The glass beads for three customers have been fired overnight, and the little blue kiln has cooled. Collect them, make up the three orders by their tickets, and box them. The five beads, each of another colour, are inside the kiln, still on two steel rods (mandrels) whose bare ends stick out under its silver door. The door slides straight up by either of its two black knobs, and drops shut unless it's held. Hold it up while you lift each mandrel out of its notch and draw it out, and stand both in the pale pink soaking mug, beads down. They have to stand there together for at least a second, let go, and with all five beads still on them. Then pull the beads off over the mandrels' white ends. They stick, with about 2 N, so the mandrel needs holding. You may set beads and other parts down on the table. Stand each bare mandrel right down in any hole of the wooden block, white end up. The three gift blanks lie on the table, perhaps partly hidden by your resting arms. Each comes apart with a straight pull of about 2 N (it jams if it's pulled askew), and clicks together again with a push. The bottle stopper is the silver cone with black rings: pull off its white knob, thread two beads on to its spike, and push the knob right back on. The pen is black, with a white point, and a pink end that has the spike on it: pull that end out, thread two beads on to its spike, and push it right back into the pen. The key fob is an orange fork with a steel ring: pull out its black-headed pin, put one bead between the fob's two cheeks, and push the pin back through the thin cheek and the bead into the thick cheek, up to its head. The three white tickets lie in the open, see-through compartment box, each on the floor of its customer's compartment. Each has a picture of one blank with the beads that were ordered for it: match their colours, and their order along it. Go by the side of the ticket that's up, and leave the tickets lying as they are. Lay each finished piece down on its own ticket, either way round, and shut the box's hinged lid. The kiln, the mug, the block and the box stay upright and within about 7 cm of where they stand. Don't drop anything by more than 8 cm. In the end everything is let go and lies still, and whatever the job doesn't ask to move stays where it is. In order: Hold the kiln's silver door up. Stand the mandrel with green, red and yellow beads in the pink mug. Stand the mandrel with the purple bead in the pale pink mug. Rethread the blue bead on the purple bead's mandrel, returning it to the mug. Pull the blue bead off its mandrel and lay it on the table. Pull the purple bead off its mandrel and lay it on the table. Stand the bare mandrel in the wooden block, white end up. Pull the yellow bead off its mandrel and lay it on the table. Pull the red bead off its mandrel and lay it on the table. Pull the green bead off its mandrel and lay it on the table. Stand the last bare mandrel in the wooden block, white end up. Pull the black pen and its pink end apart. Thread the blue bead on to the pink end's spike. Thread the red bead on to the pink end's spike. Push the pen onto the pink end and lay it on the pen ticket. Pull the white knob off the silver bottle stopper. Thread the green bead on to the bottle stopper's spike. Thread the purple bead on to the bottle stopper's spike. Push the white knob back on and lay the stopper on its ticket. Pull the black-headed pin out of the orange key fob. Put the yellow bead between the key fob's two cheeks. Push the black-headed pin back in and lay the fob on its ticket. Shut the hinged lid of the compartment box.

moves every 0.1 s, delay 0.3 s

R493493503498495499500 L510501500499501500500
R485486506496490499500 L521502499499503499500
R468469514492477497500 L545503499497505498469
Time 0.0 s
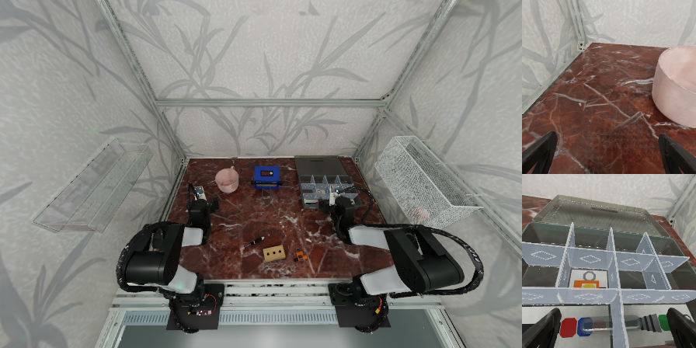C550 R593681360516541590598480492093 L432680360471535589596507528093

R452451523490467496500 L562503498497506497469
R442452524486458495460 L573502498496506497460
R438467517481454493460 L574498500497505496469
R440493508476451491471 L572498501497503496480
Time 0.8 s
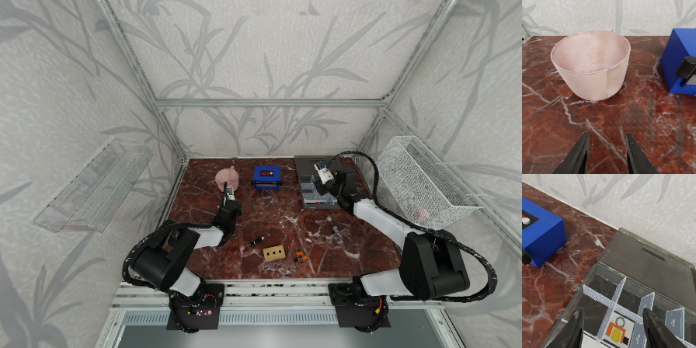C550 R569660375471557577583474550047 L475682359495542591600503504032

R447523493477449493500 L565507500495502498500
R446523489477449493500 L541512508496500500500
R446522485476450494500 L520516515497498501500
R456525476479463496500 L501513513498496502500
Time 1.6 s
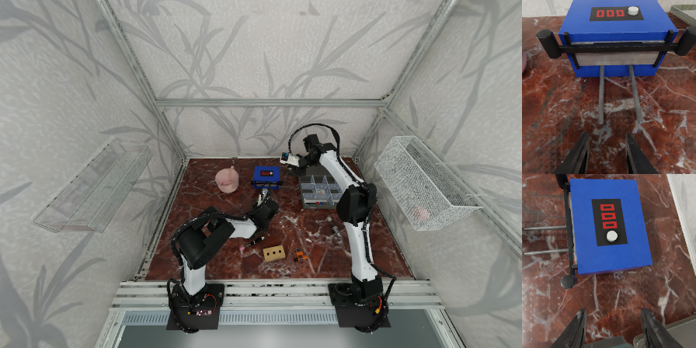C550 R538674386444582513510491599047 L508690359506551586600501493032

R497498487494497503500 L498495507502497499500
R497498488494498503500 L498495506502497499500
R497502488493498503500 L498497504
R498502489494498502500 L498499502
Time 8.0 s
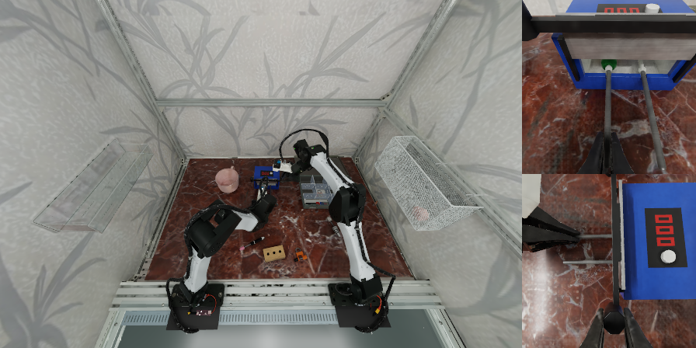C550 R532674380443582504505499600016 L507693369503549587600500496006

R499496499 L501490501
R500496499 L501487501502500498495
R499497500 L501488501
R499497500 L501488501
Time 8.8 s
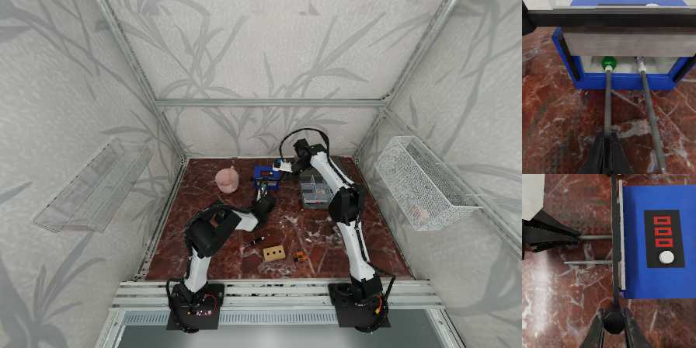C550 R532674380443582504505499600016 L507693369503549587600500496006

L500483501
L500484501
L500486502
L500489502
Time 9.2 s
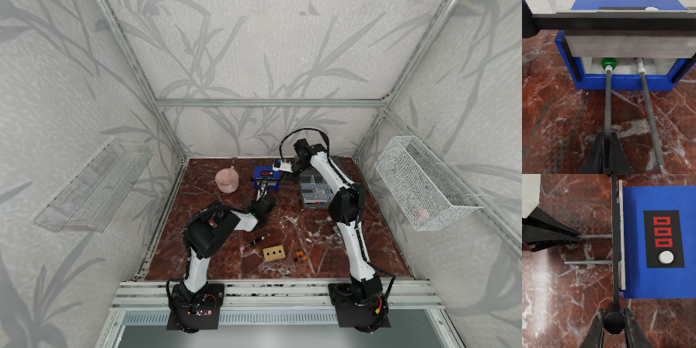C550 R532674380443582504505499600016 L507692368504549587600500496006

L500490502
L501490502
L501490502
L501491503
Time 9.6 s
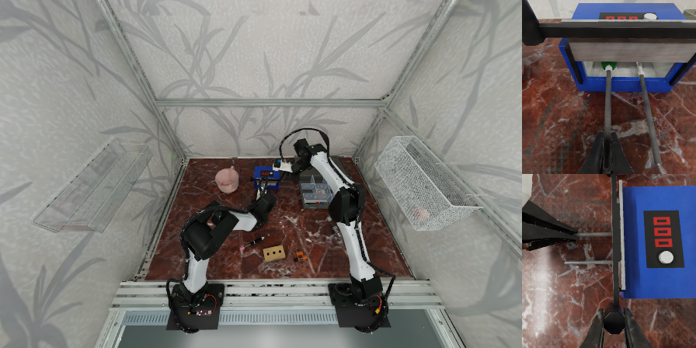C550 R532673380443582504505499600016 L507691368503549587600500496006

L500492503
L500495502
L501496502
L501497502
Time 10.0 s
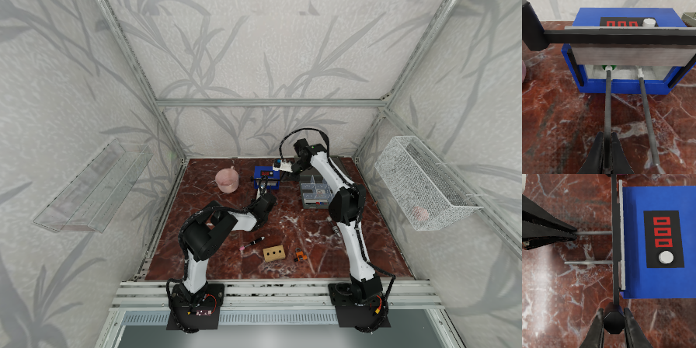C550 R532673380443582504505499600016 L506689368503549587600500496006

L501498502
L502498502
L502498501
L502498501
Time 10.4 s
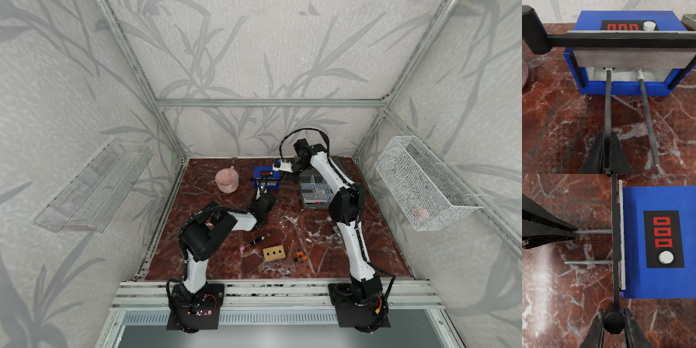C550 R532673380443582504505499600016 L507689368503548588600500496006

L501498502
L501498502
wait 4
L500501494
L500501488
L498502481
L497503475
L496506470
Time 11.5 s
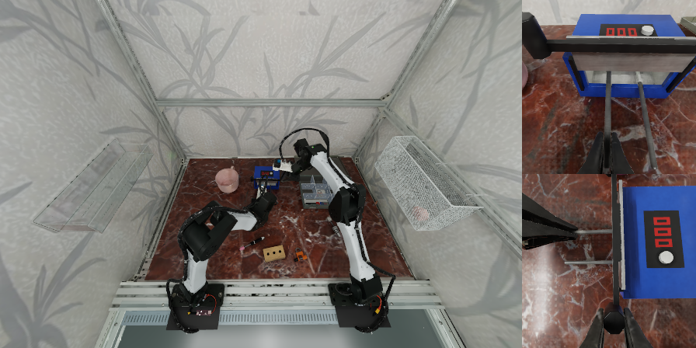C550 R532673380443582504505499600016 L507688369503547588600500496006

L495506469498499500495
L494506467
L494506466
L493507465
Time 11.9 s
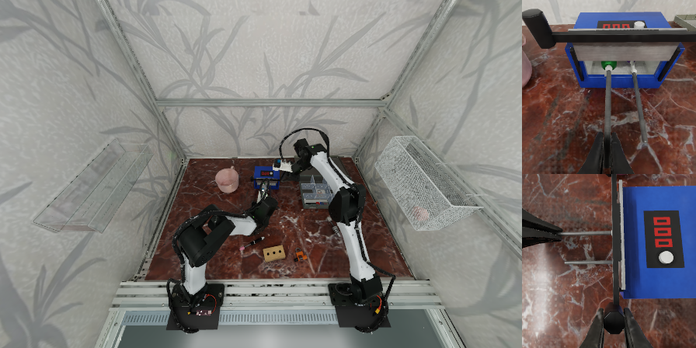C550 R532673380443582504505499600016 L508687361504547588600501495006

L492507466
L491507464499497500495
L489508462499497501495
L488504458499497501495
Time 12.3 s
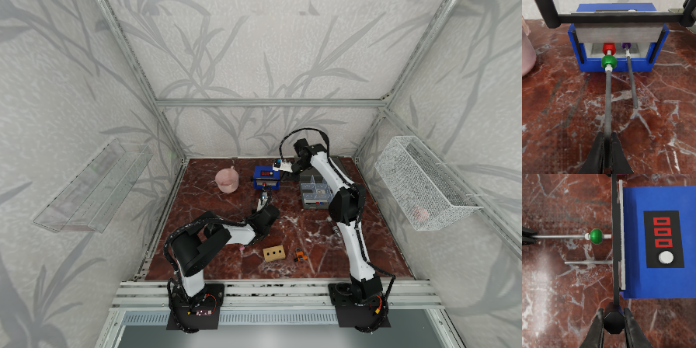C550 R532673380443582504505499600016 L508687350506548588600500493006

L487501457500497501495
L479484474501499503495
L472470492502501505495
L466454511503503508495
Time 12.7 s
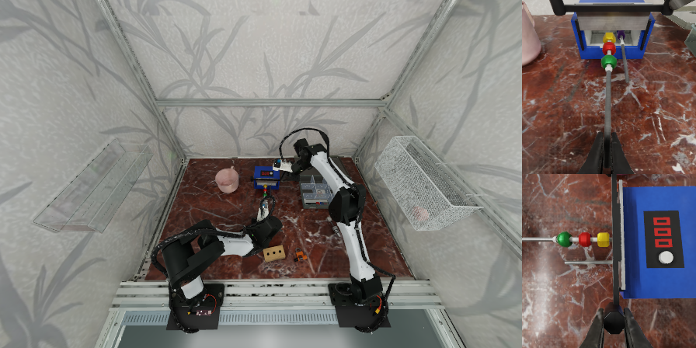C550 R532673380443582504505499600016 L509685339508547588600498492006

L464447521503507511495
L468449522500511516495
L476448523498515518495
L481447522495518520495
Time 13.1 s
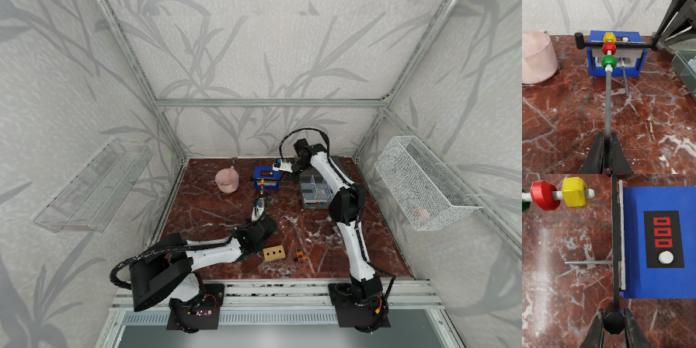C550 R532673380443582504505499600016 L499664342508538592600498492006

L481449521493519522495
L478454520489521526495
L477458519486522529495
L470467518482525534495
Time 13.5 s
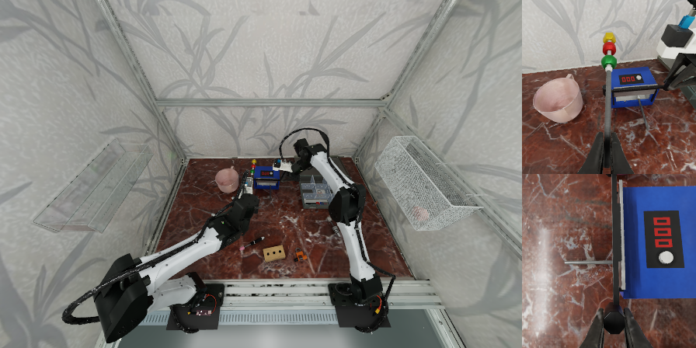C550 R532673380443582504505499600016 L490642351510536593598510485006

L466477519477527538495
L462503519471528541495
L461522517467529542495
L460545512463529541495
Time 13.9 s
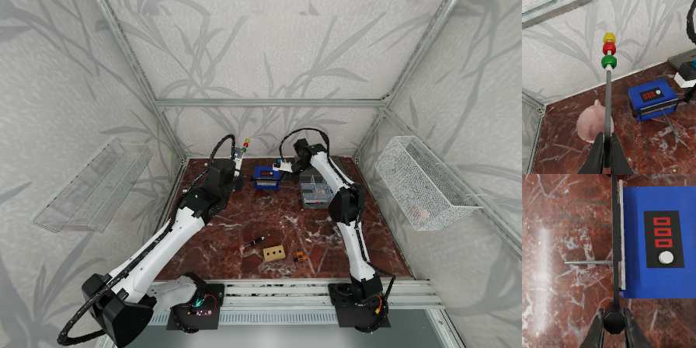C550 R532673380443582504505499600016 L477617361511543589590534472006

L459556510461528539495
L458568509461526536495
L457573509462524534495
L466565505468519526495
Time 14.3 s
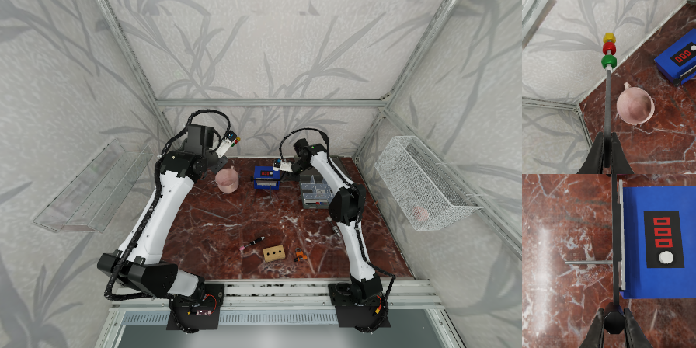C550 R532673380443582504505499600016 L460617370502568574563556446006

L475552502474515520495
L487532499484510511495
L494519497490506505495
L497514497493503501495
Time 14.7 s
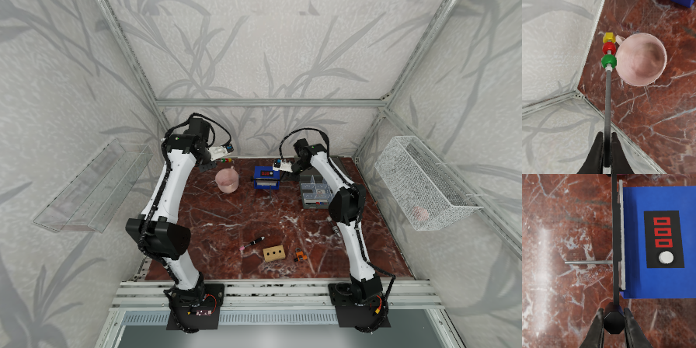C550 R532673380443582504505499600016 L448634374489586551534551421006

L498513498494501499495
L499513499495500499495
L499514499495500498495
L500514500495500498495
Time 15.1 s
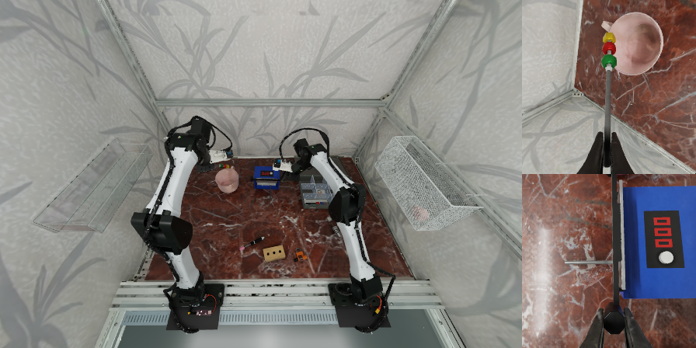C550 R532673380443582504505499600016 L447635374487587548526550417006

L501513500495500498495
L502510500496500499495
L503504500
L503498500
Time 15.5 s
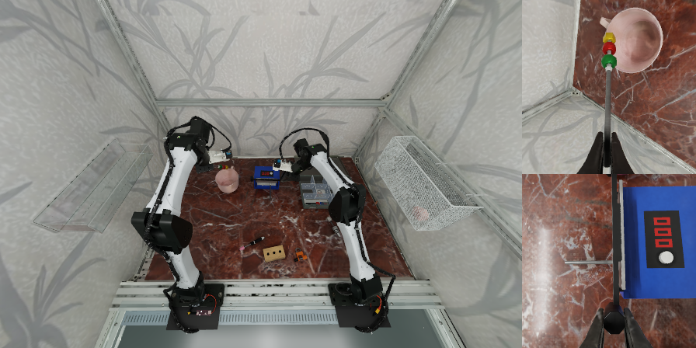C550 R532673380443582504505499600016 L446638374486588545527547416006

L503496500
L502497500
L502498500
L502498500
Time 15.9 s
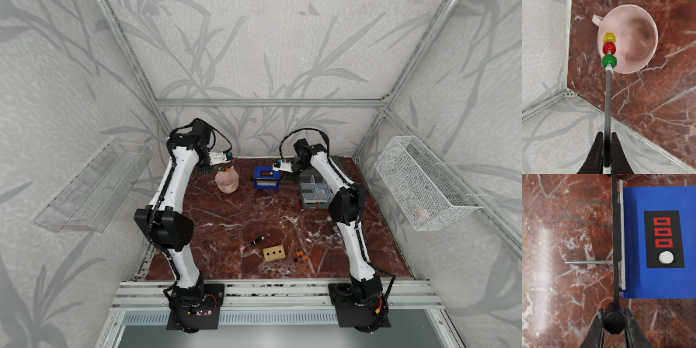C550 R532673380443582504505499600016 L446639374487589543527545415006

L501499500
hold
hold
hold
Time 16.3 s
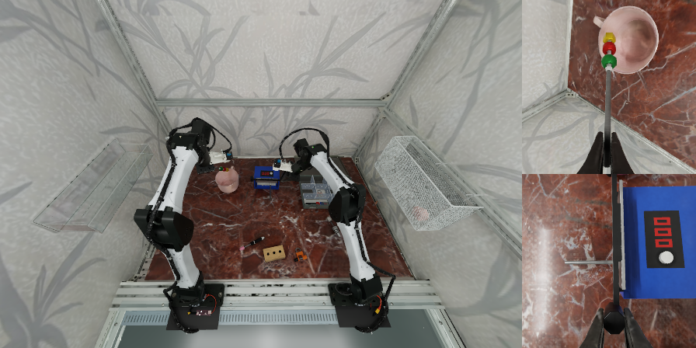C550 R532673380443582504505500600016 L446639374487589543527545415006

L501514500
L500529501
L500541501
L500539504504500499495
L501529508508500499495
L501520510509500499495
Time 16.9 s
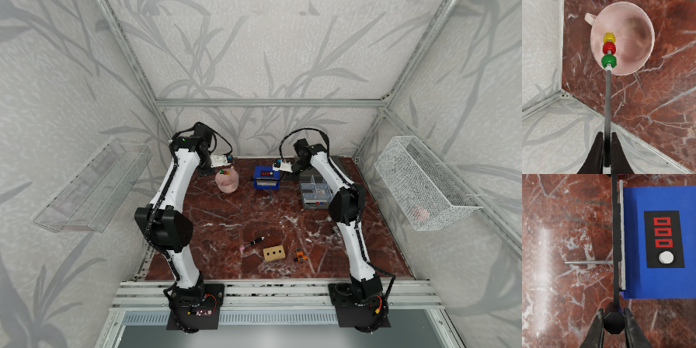C550 R532673380443582503505500600016 L446649372487592538527540413006

L501511511509500499495
L500508509508500499495
L500507506507500499495
L501507503506500500495
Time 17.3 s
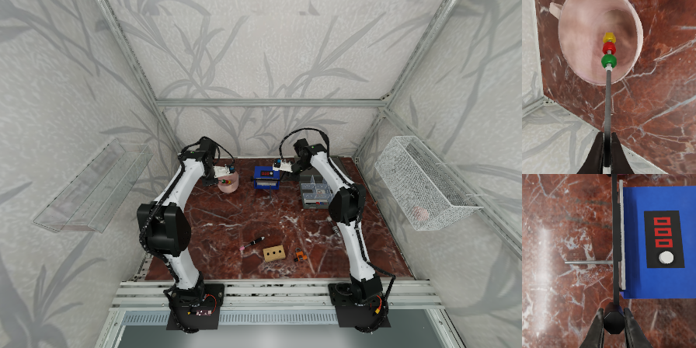C550 R532673380443582503505500600016 L446661372487592538528540413006

L501504503505500500495
L500502502505500500495
L499498502505500500495
L499500500504500500495
